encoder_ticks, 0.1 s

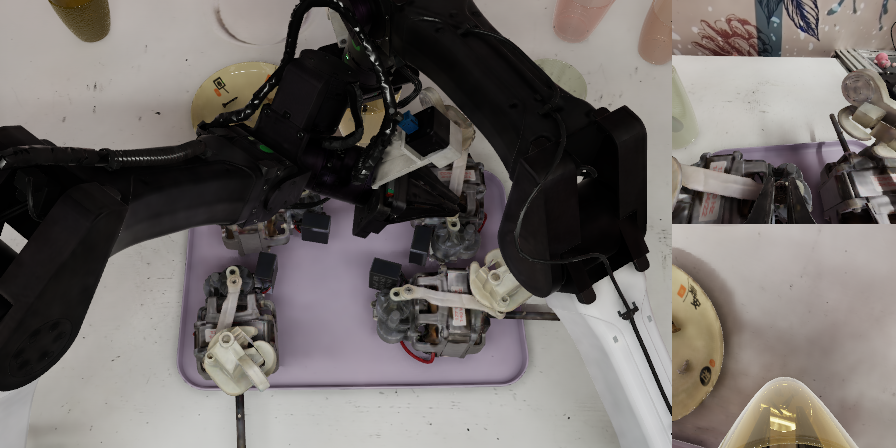R joints 30 150 144 -65 4 10, 508 -32 60, 30 9 -95, 32 -95 1, 15. L joints -38 123 77 9 54 29, 324 -118 109, -13 -92 -36, -99 11 6, 8. Camera -2 1 728, 44 -1 -90, -1 -100 0
2389,3752,3681,1313,2090,2157,15,1620,3445,2921,2152,2667,2373,8

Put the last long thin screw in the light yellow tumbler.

2389,3737,3656,1329,2089,2158,21,1620,3445,2921,2152,2668,2373,3
